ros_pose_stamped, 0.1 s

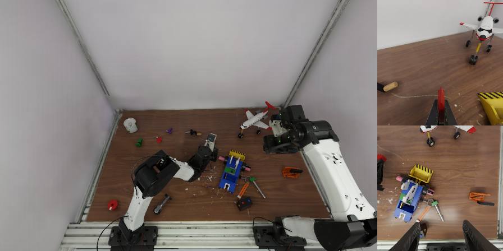R 277 -280 255, 37 1 -93, 0 -100 -1, 60. L 416 -64 78, 85 -44 -28, -46 -89 1, 7. Camera -110 37 879, 64 3 -77, 1 -100 -4
right_pose: {position: {x: 0.2769, y: -0.2798, z: 0.2546}, orientation: {x: -0.982, y: 0.000, z: -0.190, w: 0.004}}
right_gripper: {position: 0.0596}
left_pose: {position: {x: 0.4156, y: -0.0639, z: 0.0783}, orientation: {x: 0.777, y: -0.185, z: 0.584, w: 0.147}}
left_gripper: {position: 0.0074}

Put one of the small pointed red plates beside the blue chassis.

right_pose: {position: {x: 0.2766, y: -0.2798, z: 0.2544}, orientation: {x: -0.982, y: 0.000, z: -0.189, w: 0.004}}
left_pose: {position: {x: 0.4284, y: -0.0566, z: 0.0578}, orientation: {x: 0.788, y: -0.160, z: 0.581, w: 0.125}}
left_gripper: {position: 0.0004}
